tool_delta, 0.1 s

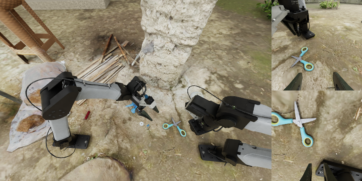R 277 529 101, 1 100 -1, 96 -1 29, 21. L 76 504 164, 70 29 -65, -67 -2 -74, 55. Camera 622, -3 84 54, 100 4 0

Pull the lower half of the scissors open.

R507506474503504499501 L500500500500500500501
